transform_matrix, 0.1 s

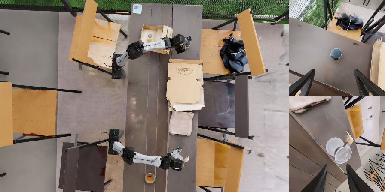R 477 -396 190, 37 -13 -92, 80 -45 38, 46. L 524 494 105, 60 21 -77, 33 -94 0, 94. Camera 228 8 1987, 0 3 -100, 100 4 0
right matrix: 0.468 0.805 0.365 0.477 0.882 -0.454 -0.129 -0.396 0.062 0.383 -0.922 0.190; gripper: 0.046
left matrix: 0.726 0.331 0.603 0.524 0.252 -0.944 0.214 0.494 0.640 -0.004 -0.769 0.105; gripper: 0.094

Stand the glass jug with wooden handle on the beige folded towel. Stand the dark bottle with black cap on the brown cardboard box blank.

right matrix: 0.490 0.836 0.249 0.472 0.872 -0.469 -0.142 -0.424 -0.002 0.286 -0.958 0.178
left matrix: 0.732 0.330 0.596 0.523 0.255 -0.944 0.210 0.494 0.632 -0.002 -0.775 0.102
